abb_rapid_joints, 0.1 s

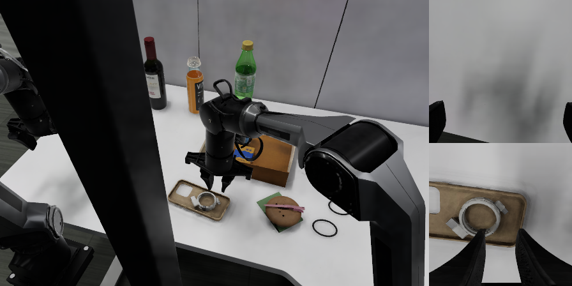R joints 55 119 -89 0 63 55, 243 29 83, 3 4 -100, -3 -100 -5, 24. L joints 28 75 -44 0 53 16, 210 423 129, 13 9 -99, 22 -97 -5, 99. Camera -183 -91 653, 68 20 -70, 29 -96 0
T_ROB_R: MoveAbsJ [54.7,119.4,-88.8,-0.4,63.2,54.9], vmax, fine, tool0;
T_ROB_R: g_MoveTo 24.1;
T_ROB_L: MoveAbsJ [27.7,74.9,-44.0,-0.4,53.1,16.4], vmax, fine, tool0;
T_ROB_L: g_MoveTo 98.8;

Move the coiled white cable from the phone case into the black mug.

T_ROB_R: MoveAbsJ [55.6,121.0,-90.1,-0.9,64.3,56.0], vmax, fine, tool0;
T_ROB_R: g_MoveTo 24.0;
T_ROB_L: MoveAbsJ [27.9,74.4,-43.9,-1.1,53.0,16.7], vmax, fine, tool0;
T_ROB_L: g_MoveTo 99.2;
